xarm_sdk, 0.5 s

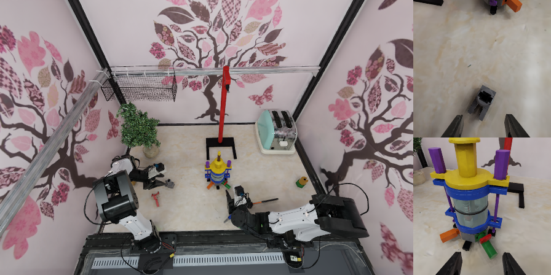R 187 -59 119, 93 25 -25, 26 -97 -1, 42. L 272 292 90, 15 -69 -71, -98 -21 -1, 42. Camera -127 63 894, 65 -1 -76, -3 -100 -1
right.set_servo_cartesian([186.7, -58.9, 119.1, -177.4, -75.3, 12.4])
right.set_gripper_position(402)
left.set_servo_cartesian([271.5, 292.3, 89.6, -179.5, -44.6, -78.1])
left.set_gripper_position(402)

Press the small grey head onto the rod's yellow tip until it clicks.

right.set_servo_cartesian([186.6, -58.9, 119.1, -177.3, -75.2, 12.3])
right.set_gripper_position(414)
left.set_servo_cartesian([280.0, 288.1, 78.1, -177.5, -44.3, -77.3])
left.set_gripper_position(413)
